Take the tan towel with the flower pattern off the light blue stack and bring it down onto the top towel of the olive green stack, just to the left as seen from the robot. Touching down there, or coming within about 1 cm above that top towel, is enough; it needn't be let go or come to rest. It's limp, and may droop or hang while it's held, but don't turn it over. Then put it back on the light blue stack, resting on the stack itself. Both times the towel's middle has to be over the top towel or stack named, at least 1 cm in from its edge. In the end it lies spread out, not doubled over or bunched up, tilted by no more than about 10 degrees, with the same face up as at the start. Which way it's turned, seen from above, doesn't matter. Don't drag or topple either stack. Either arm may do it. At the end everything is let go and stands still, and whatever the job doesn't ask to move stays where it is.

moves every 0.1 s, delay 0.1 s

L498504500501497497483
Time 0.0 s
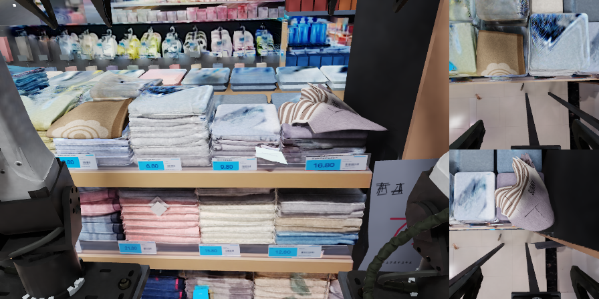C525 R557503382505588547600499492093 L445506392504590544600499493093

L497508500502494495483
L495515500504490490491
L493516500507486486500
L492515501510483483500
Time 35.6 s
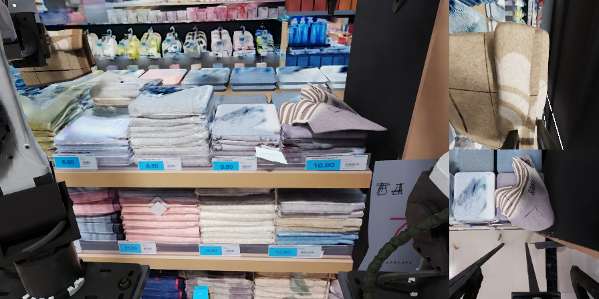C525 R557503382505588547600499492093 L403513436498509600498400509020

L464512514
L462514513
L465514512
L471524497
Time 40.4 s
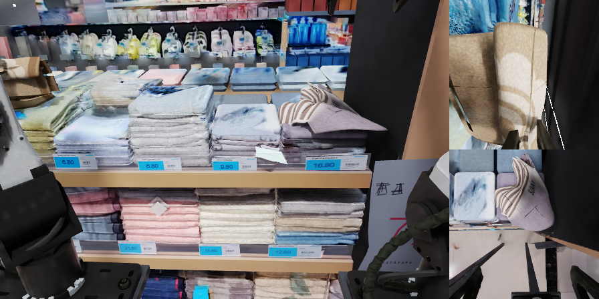C525 R557503382505588547600499492093 L385520427501509600500400509020

L535482519499498498500
L537492516499497497500
L538497513499497498500
L539498511500496499500
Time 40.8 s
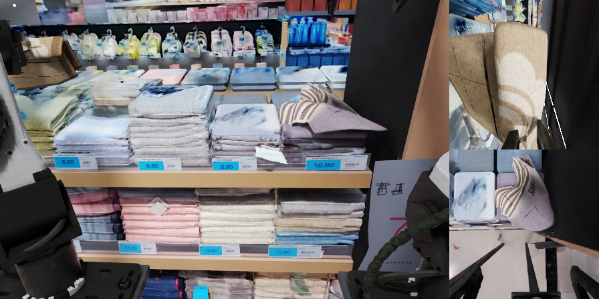C525 R557503382505588547600499492093 L399517433503511599499401511020

L525495508501496499500
L525493507502496500500
L528492508502496500500
L536492509502496500500
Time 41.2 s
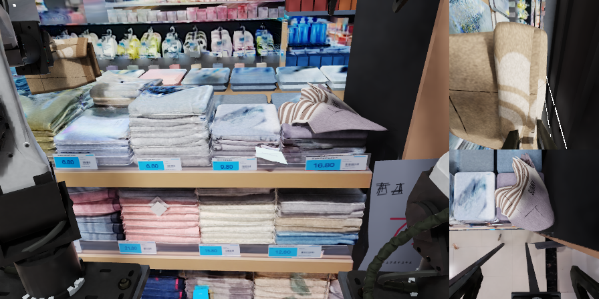C525 R557503382505588547600499492093 L409518435502513599499401513020

L530490508503498500500
L528493508503497500500
L528496508503496500500
L534497509503495500500
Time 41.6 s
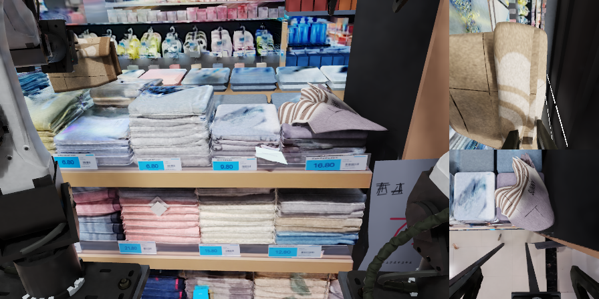C525 R557503382505588547600499492093 L421519438503514599499401514020

L527492507504497500500
L514501505506496500500
L503512503507495501500
L501522503506495500500
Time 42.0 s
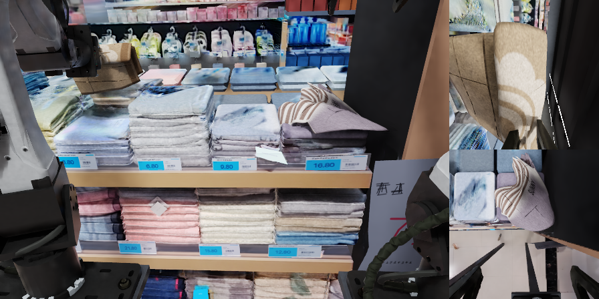C525 R557503382505588547600499492093 L430523439504514599500401514020

L500527494503497500500
L501524483503498500500
L499515477504499501500
L498510474504499501500
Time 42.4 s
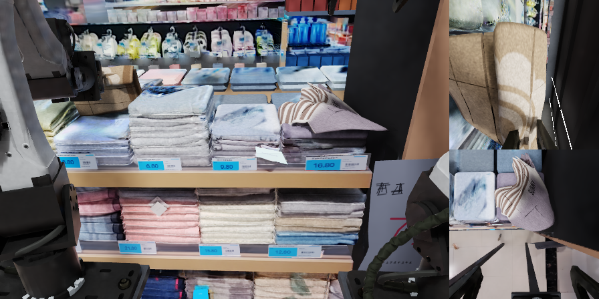C525 R557503382505588547600499492093 L431538434502520598498402520020

L495505471503499502500
L496503469502499502500
L498506469500500502500
L499512469498501502500
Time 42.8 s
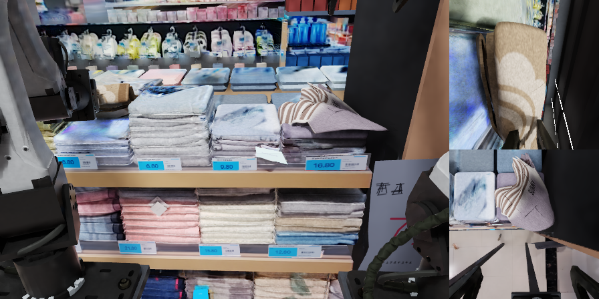C525 R557503382505588547600499492093 L429543424501523597497403523019

L499516471497501502500
L498519470496501502500
L499519471496502502500
L500515475496502502500
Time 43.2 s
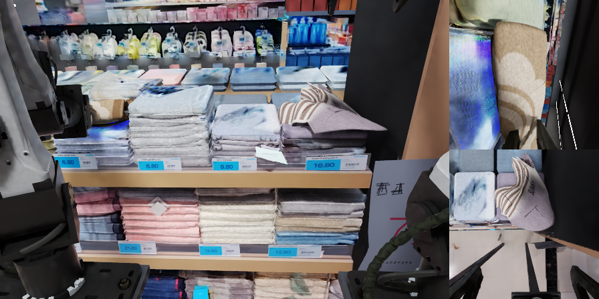C525 R557503382505588547600499492093 L428550413500528596498404528019

L501513479497502502500
L502511483497502501500
L502512485497501500500
L501510487497501500500
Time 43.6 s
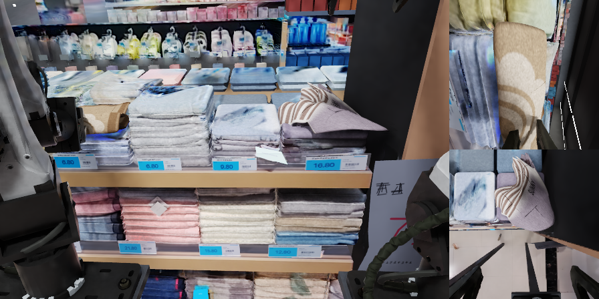C525 R557503382505588547600499492093 L427554407500532595498405532019

L501508490
L501508496
L502508502
L502507506
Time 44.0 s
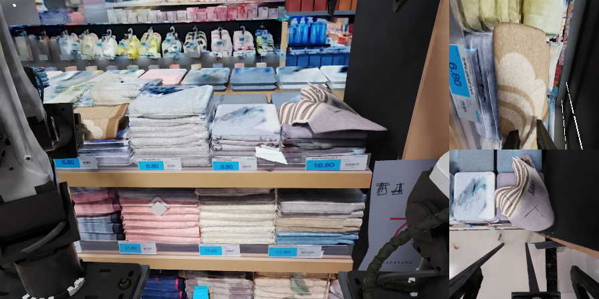C525 R557503382505588547600499492093 L427556405500533594498406533019

L502507508
L501503508
L500498508
L500495507
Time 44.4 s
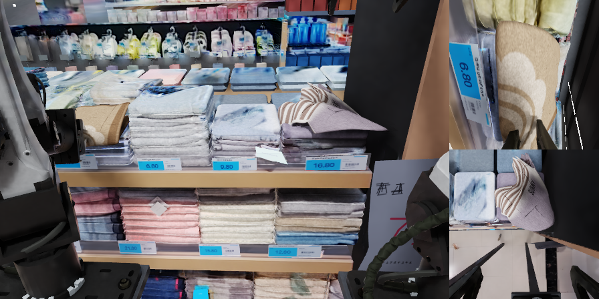C525 R557503382505588547600499492093 L427559405501535594498406535019

L499495506
L499496506
L499496506
L499496506
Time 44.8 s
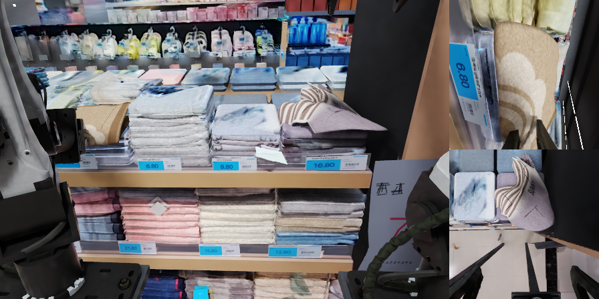C525 R557503382505588547600499492093 L428558406501534594498406534019

L499497504
L499498502
hold
hold
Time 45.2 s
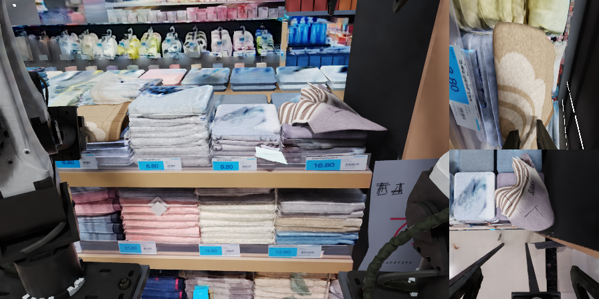C525 R557503382505588547600499492093 L428557407501533594499406533019

hold
L500502500499500500540
L500502501499500500540
L501503501499500500537
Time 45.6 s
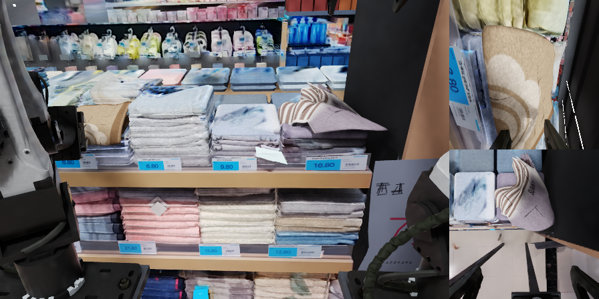C525 R557503382505588547600499492093 L427557407501533595499405533058

L501505500499500499515
L501505499499500499507
L501504499
L500502489496499500500
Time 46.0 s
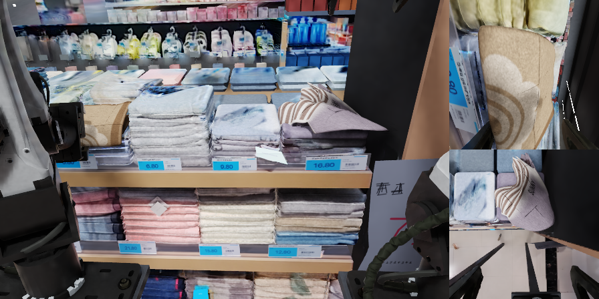C525 R557503382505588547600499492093 L427558408501533594499406533072

L500502479494499499500
L499502470491498499500
L500508466489498499500
L502518467486499497500
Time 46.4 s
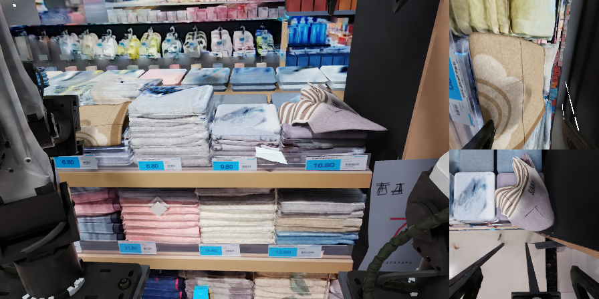C525 R557503382505588547600499492093 L426551403497531595501405532072

L505525470485500496500
L506527474485501495500
L507525479488501496500
L507522482490501496500
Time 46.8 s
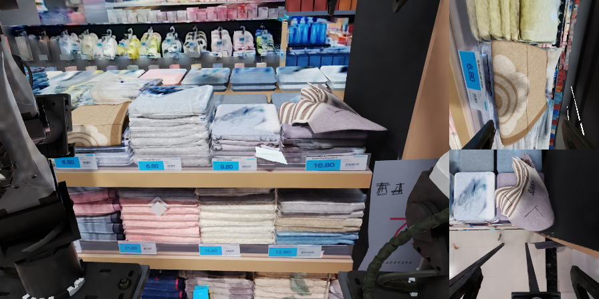C525 R557503382505588547600499492093 L425553398495539592499408539072

L506518482491501497500
L504516482492501497500
L504514481492501498500
L505514482492501497500
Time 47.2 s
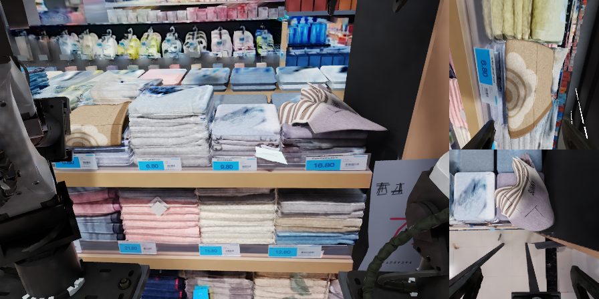C525 R557503382505588547600499492093 L425554395494542590498409542072

L506514486493502497500
L505513489494502497500
L505513492495502497500
L504510493496502498500
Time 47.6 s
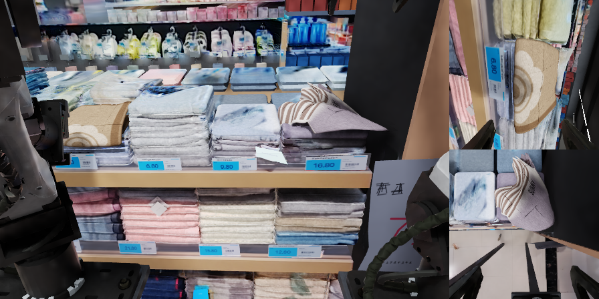C525 R557503382505588547600499492093 L426555393495546589497411546072

L503508494497502499500
L503508495497501499500
L503506496
L503505497
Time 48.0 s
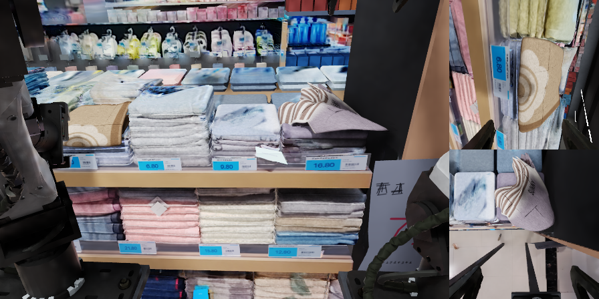C525 R557503382505588547600499492093 L426556392496547588497412547072

L503504498
L502503498
L501503499
hold
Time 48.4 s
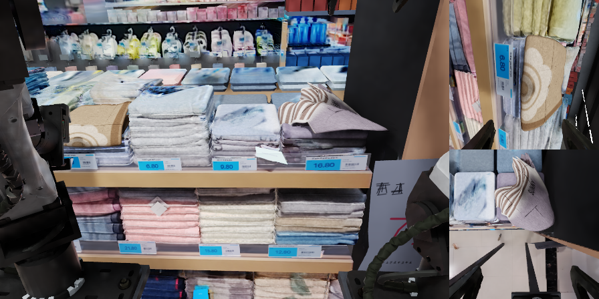C525 R557503382505588547600499492093 L426557391496548588497412548072

hold
hold
hold
hold
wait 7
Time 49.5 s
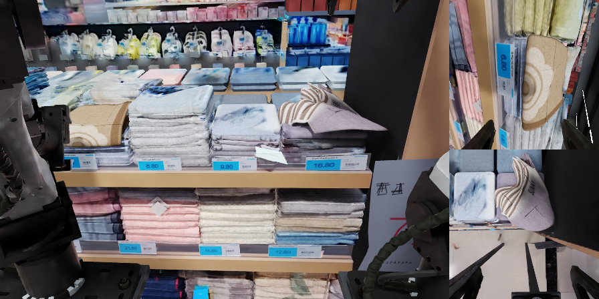C525 R557503382505588547600499492093 L426557391496548588497412548072

hold
hold
hold
hold
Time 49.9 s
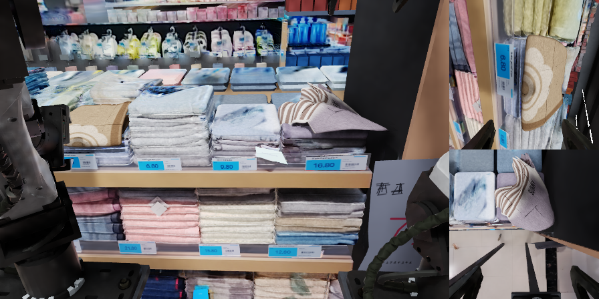C525 R557503382505588547600499492093 L426557392496548588497412548072

done
